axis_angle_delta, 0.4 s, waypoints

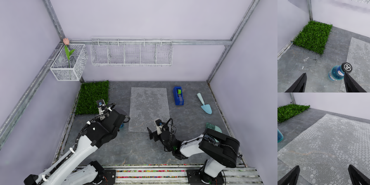R 280 -30 67, 84 41 -34, 45 -89 4, 93. L 257 249 266, 80 30 -52, 39 -92 7, 64. Camera -111 84 901, 63 -1 -78, -1 -100 1

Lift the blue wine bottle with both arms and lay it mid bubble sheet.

right position: -3.6 15.0 -1.8; rotation: 0.59 -0.70 0.40 11.8
left position: -1.1 -7.7 -3.8; rotation: 0.65 -0.24 0.72 7.6; gripper: 6.2
